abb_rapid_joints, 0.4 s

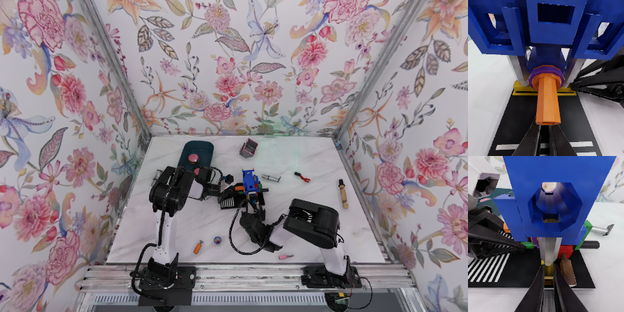R joints 63 119 38 50 55 25, 295 -14 36, 95 8 -30, 9 -100 2, 13. L joints -16 124 53 24 63 40, 347 49 24, 6 -94 -34, -100 -8 5, 12. Camera -124 71 882, 63 -1 -77, 0 -100 1
T_ROB_R: MoveAbsJ [63.4,119.1,37.6,50.2,54.8,25.0], vmax, fine, tool0;
T_ROB_R: g_MoveTo 13.1;
T_ROB_L: MoveAbsJ [-16.3,123.8,52.8,24.3,62.6,40.2], vmax, fine, tool0;
T_ROB_L: g_MoveTo 12.2;

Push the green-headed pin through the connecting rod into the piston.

T_ROB_R: MoveAbsJ [63.3,119.1,37.7,50.4,54.8,25.4], vmax, fine, tool0;
T_ROB_R: g_MoveTo 0.0;
T_ROB_L: MoveAbsJ [-18.0,123.9,53.3,26.0,61.0,39.6], vmax, fine, tool0;
T_ROB_L: g_MoveTo 6.1;
